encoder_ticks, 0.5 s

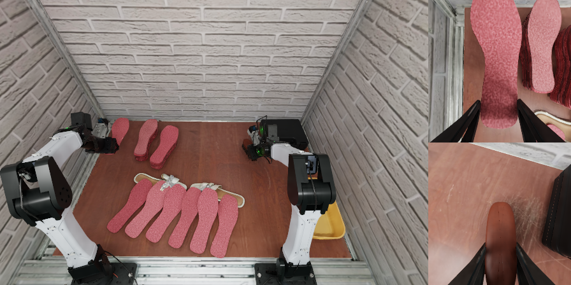R joints 2 118 77 -12 -12 -16, 511 -252 51, 57 23 -79, 37 -93 0, 43. L joints 16 112 89 -38 8 14, 469 413 114, 47 0 -88, -1 -100 0, 57. Camera -52 -57 802, 63 -1 -78, 0 -100 1
2072,3396,2926,1915,1914,1867,43,2229,3327,3057,1610,2138,2213,57

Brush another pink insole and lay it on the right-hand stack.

2072,3396,2926,1915,1914,1867,28,2230,3332,3056,1618,2139,2219,46
